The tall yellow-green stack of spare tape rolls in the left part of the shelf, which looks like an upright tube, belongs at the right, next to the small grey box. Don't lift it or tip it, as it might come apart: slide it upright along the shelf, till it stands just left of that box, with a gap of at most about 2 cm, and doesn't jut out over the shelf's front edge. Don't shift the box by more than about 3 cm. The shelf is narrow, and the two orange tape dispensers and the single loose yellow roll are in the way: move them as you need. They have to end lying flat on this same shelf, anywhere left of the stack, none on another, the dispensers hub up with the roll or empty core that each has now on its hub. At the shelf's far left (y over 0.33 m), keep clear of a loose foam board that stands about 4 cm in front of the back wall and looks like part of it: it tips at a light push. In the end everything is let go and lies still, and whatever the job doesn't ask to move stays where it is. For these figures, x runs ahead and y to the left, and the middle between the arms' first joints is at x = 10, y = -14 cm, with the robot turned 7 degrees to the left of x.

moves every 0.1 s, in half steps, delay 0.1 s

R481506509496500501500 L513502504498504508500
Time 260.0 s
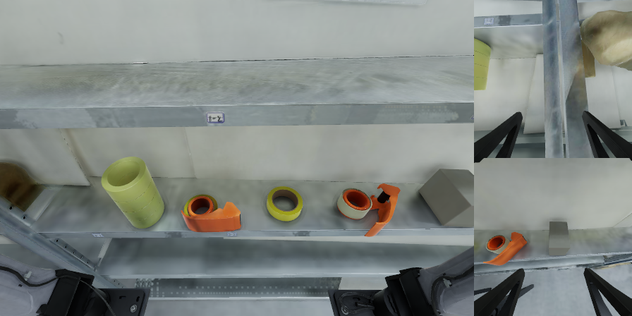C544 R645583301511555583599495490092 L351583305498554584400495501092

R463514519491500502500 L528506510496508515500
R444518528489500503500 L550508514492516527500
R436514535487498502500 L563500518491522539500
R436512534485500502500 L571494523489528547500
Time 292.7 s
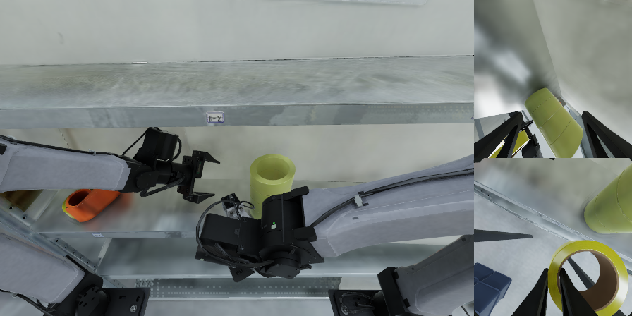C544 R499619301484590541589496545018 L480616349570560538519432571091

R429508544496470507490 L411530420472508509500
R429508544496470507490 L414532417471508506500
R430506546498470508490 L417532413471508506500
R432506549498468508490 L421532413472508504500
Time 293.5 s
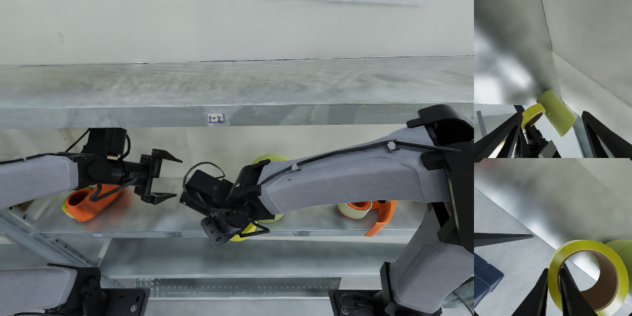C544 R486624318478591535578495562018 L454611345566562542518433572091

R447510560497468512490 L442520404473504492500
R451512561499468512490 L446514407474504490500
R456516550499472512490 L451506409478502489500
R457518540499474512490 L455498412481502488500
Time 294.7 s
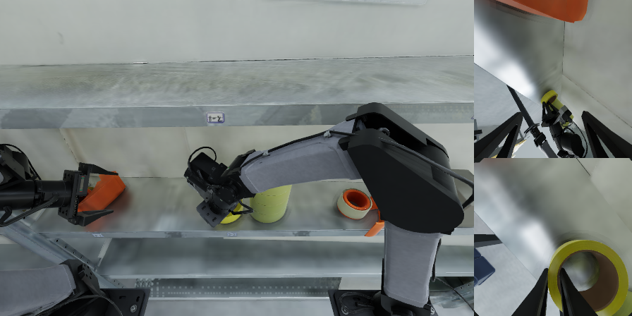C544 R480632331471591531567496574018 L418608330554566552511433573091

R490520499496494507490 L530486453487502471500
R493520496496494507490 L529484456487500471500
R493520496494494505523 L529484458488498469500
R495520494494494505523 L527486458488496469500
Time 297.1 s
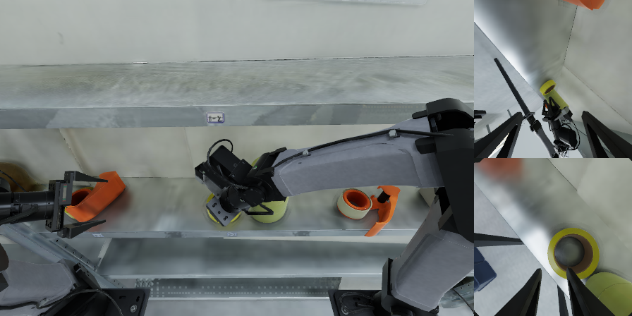C544 R485620328461585536567499575039 L419605322562560551501435576091

R495488496503498505500
R497496497
hold
hold
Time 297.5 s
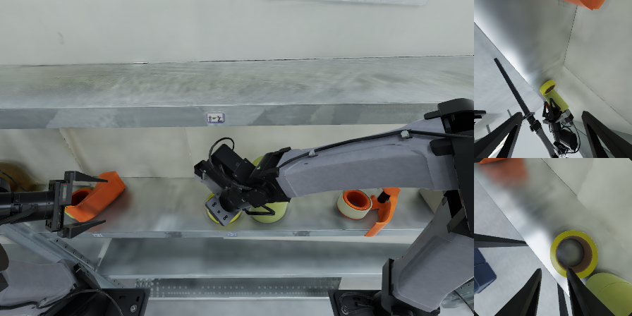C544 R484619327459583537566500575039 L419605322562560551501435576091

hold
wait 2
R516496488498506499500
R533490474499510498500
R549484462499516496500
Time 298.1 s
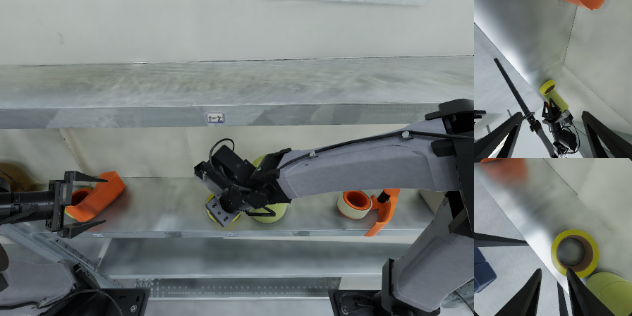C544 R486619325459583537566499575039 L419605322562560551501435576091

R560480459497522495500
R571488462496526493500
R581496465493530490500
R586502469493530488500
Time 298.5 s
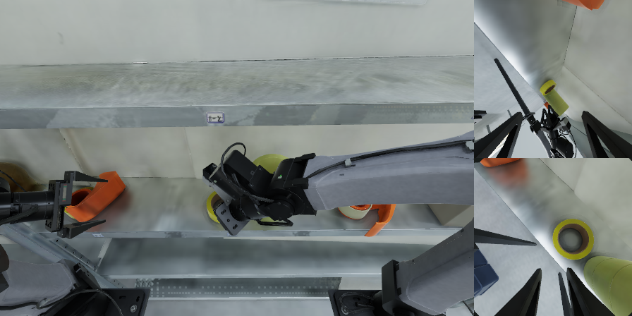C544 R493613319460582540571500571039 L419605322562560551501435576091

R589502472493532488500
R592502477493532490500
R595502482491532489500
R597504489491532489500
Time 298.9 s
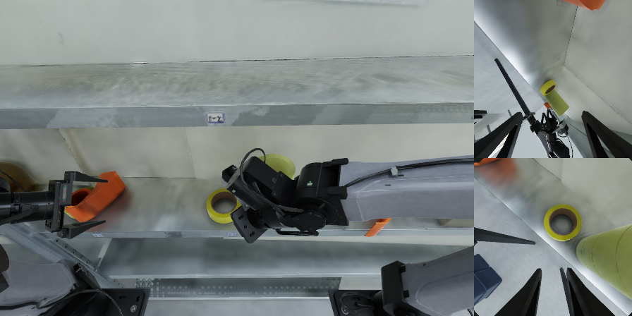C544 R503611314464583543578501563039 L419605322562560551501435576091

R600506494491532489500
R602510500491532489500
R604512509491534487500
R603512517491534487500
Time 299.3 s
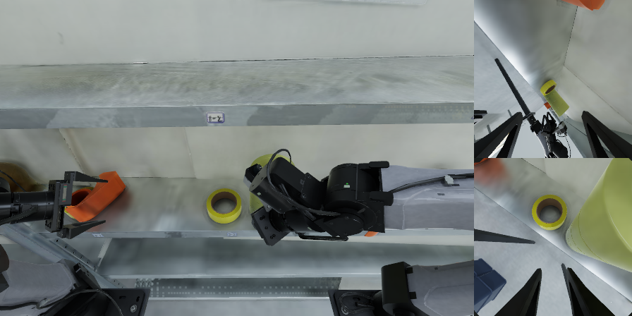C544 R515609313468584545584503554039 L419605322562560551501435576091

R601512519491532487500
R600514521491532487500
R596514520491530489500
R594514519491530489500
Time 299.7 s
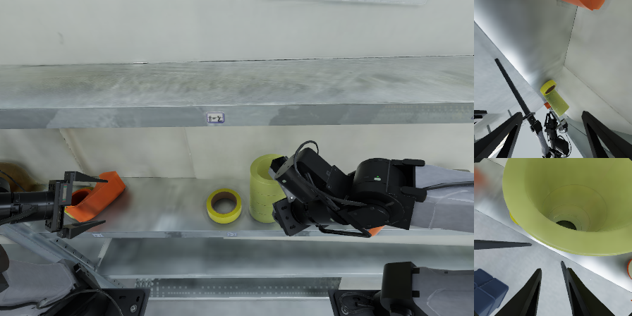C544 R527608318476584549591503540039 L419605322562560551501435576091

R593516519491528489500
R587514517491524489500
R583516516488522490500
R582516513488520490500
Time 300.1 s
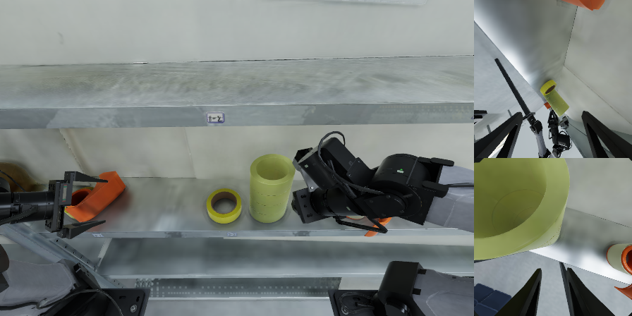C544 R540608324485584553597502525039 L419605322562560551501435576091

R580516513490520493500
R578516510490520493500
R576516510491520495500
R574518509491520495500
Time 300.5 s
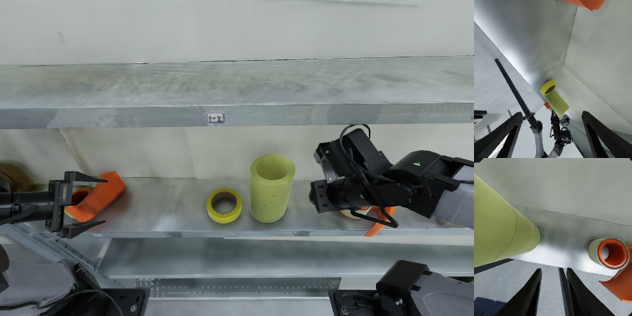C544 R552608328494584555599500510039 L419605322562560551501435576091

R572518510492520498500
R569516512494520498500
R566514515498520499500
R540510512498512501500
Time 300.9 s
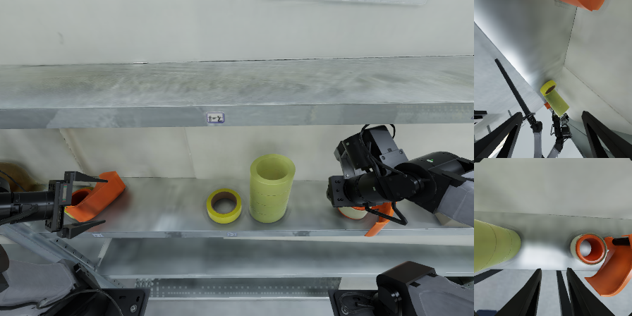C544 R564610331504584554600498496039 L419605322561560551501435576091

R535508514499510502500
R531506515501510502500
R537510517501514502500
R526510512499508504500
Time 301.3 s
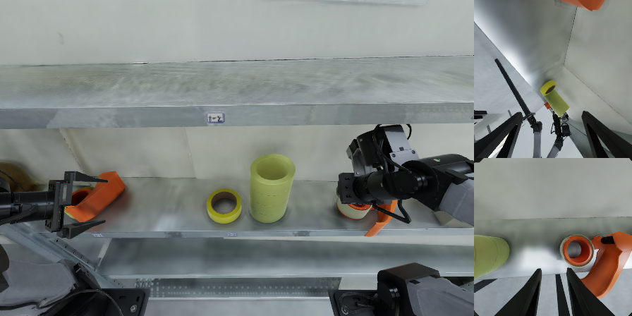C544 R570610333508583555599498489039 L419605322561560551501435576091

R520512510499506504500
R518514509497506503500
R517518507497506503500
R517518507497506503500
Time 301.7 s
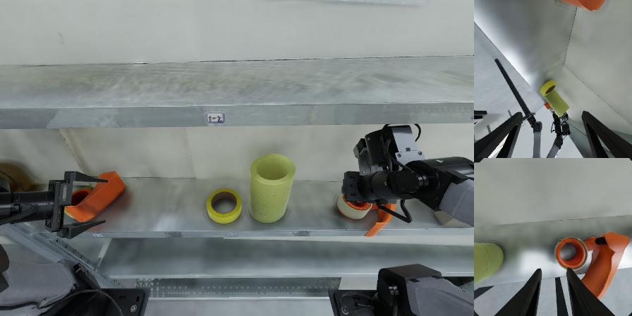C544 R574611334510582556599498485039 L419605322561560551501435576091

R517518507497506503500
R516518509497504503500
R514516508497504503500
R508516507497502503500
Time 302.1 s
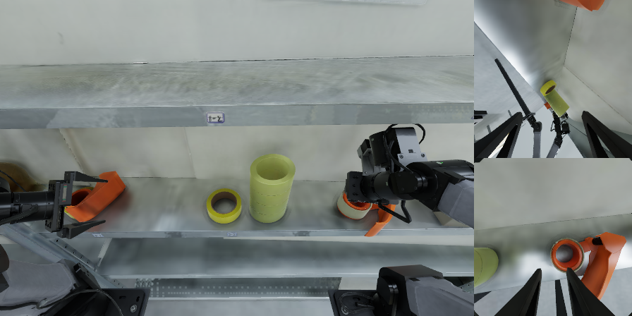C544 R576612335512582556598498482039 L419605322561560551501435576091

R503512503494502505500
R501512502494502505500
R502510501494502505500
R502510501494502505500
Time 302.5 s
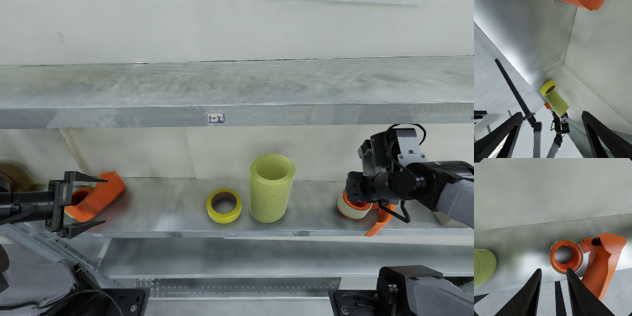C544 R577612335512582556598499482039 L419605322561560551501435576091

R501508502496502505500
R501508502
hold
hold
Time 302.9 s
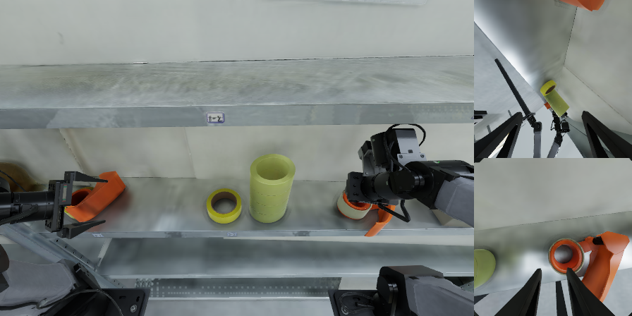C544 R577614335511583555598500481039 L419605322561560551501435576091

hold
hold
R500518506498500499500
R499538512496500499500
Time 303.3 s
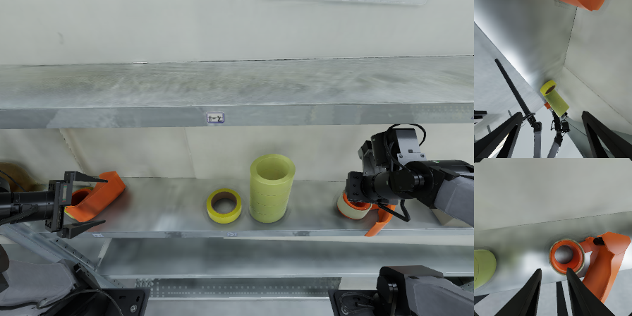C544 R577614336510583555598500481039 L419605322561560551501435576091

R499556516494500500500
R501564519494500500500
R501552525
R502542530
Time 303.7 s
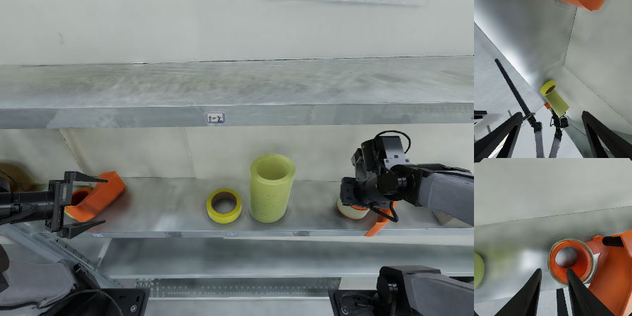C544 R577625337510586549598499481039 L419605322561560551501435576091

R504530530506498500500
R502526528506498500500
R502520521506498500500
R501518517
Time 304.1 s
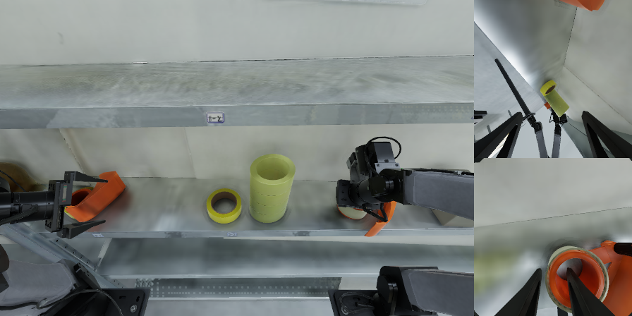C544 R578630341510586550598500480039 L419605322561560551501435576091

R501514511
R502512509
R501510504
R501508502
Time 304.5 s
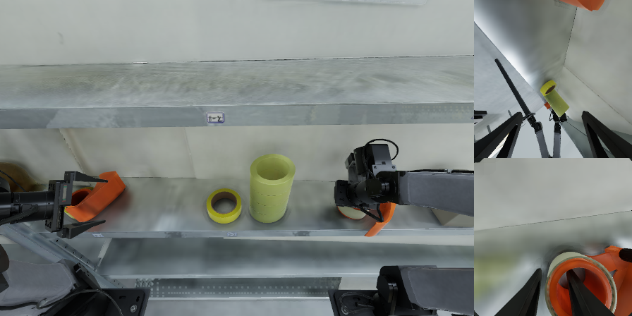C544 R578631343510585552598500481039 L419605322561560551501435576091

R501508498499500498460
R501508496498500499460
R499506496498500499477
R498510491496500499478
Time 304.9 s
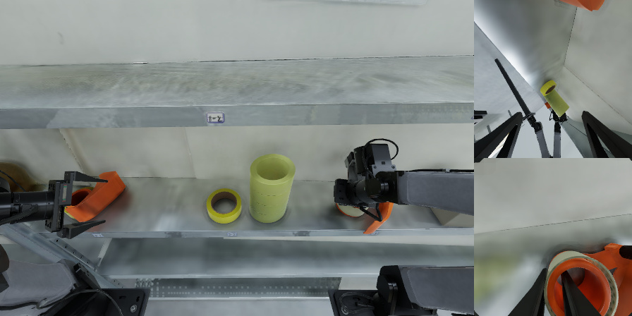C544 R578631344510584553598501481022 L419605322561560551501435576091

R498510491496500499478
R498510491496500499479
R500498492
R500488492
R498468477
R495450461
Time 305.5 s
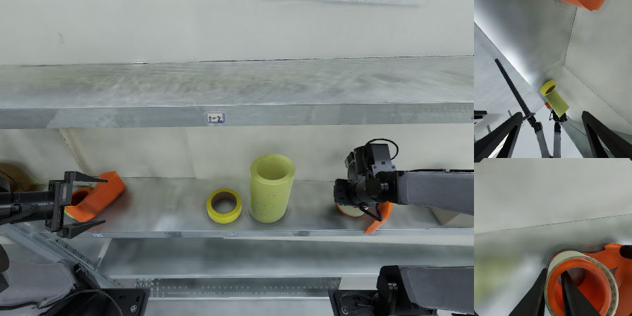C544 R578631343510584553598500481021 L419605322561560551501435576091

R497452468
R498462485501500498481
R498474499501500498482
R500472508504500499482
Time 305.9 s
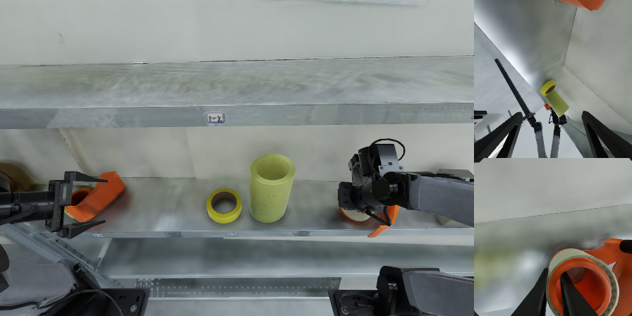C544 R578629337510587549598500481019 L419605322561560551501435576091

R498470514507502498490
R499468516509502498490
R499466518511502499490
R503468520511502499490
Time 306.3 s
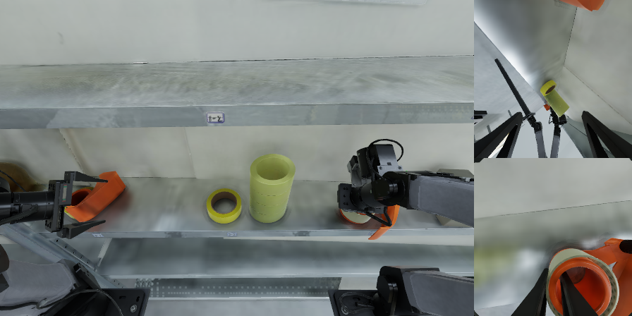C544 R577627337509587549598500482019 L419605322561560551501435576091

R504478514507502498490
R505492506
hold
hold
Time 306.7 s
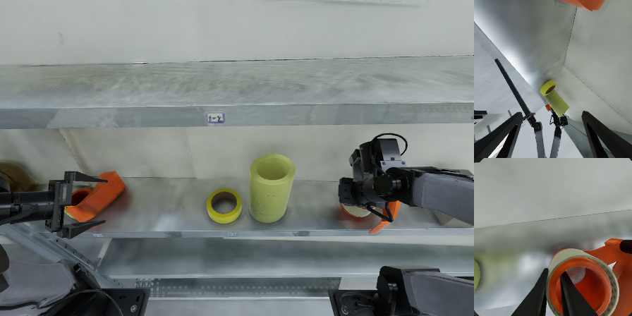C544 R577625339510585552598500481019 L419605322561560551501435576091

hold
hold
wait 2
R479496492 L489498501498494499500
R461488484498496499490 L479496500500490500500
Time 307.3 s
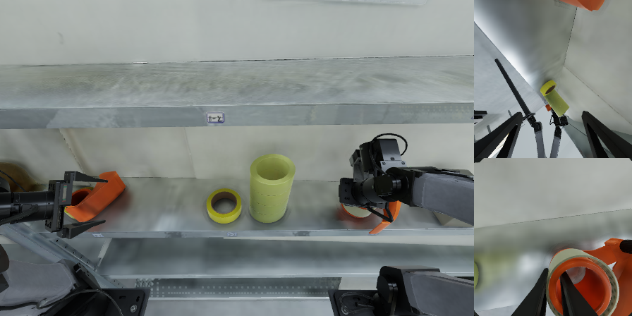C544 R577625339511585551598499481019 L419605322561560551501435576091

R445482476498494501490 L473494500500486500500
R446474472498496501490 L470492502500486500500
R448474470498500501490 L474490503500490500500
R451476467496500499490 L476490503498490499500
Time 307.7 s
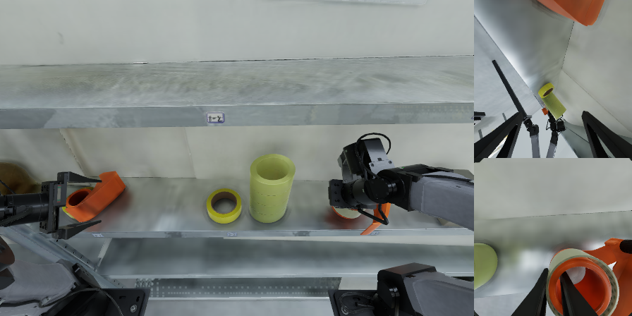C544 R566621336506585552599500489019 L415604323557561555496435576091

R452480463494502498490 L479492502499492498500
R455480462494502498490 L481494501497492497500
R457480462494502498490 L482494499497490495500
R459480461495502496490 L482494499497490495500
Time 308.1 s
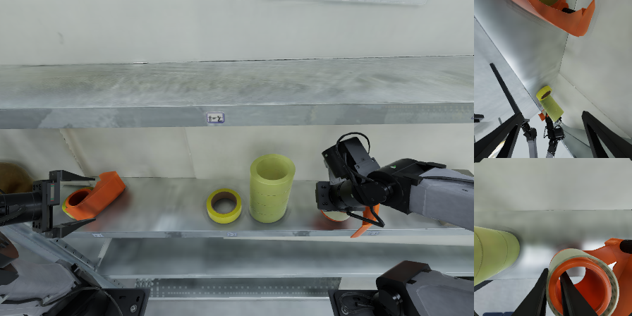C544 R555617331502586551600500495019 L412603323554561558494434575091

R459480461495502496490 L482494499495490494500
R459482461495502496490 L481492501495490494500
R461486462493504494490 L487494500496494493500
R464490460492504491490 L492498500496496493500
